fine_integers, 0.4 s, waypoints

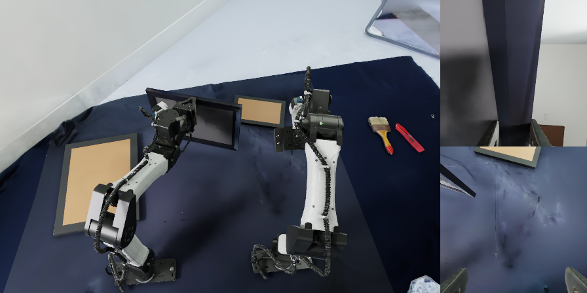R 282 -274 308, 48 1 -88, 0 -100 -1, 93. L 481 32 298, 93 -37 -8, 8 -3 100, 30. Camera -172 -28 982, 56 -3 -83, -8 -100 -2
28226,-27381,30807,-30356,50,-7753,9274,48082,3194,29758,14336,9755,8971,2958

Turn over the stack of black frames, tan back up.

28222,-27379,30811,-30354,52,-7754,9400,49039,653,31048,11124,8707,10869,1380
